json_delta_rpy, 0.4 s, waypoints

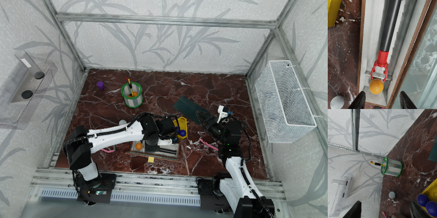R 289 -190 211, 73 66 -14, 11 -32 -94, 58. L 164 25 120, 11 1 -99, -99 -9 -11, 44. Camera -139 -43 972, 51 3 -86, 6 -100 0

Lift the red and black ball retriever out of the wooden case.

{"right": {"position": {"x": 0.0, "y": 0.0, "z": -0.1}}, "left": {"position": {"x": 6.1, "y": -12.8, "z": -17.1}, "rotation": {"roll": -1.3, "pitch": 4.3, "yaw": -9.4}, "grip": 0.48}}
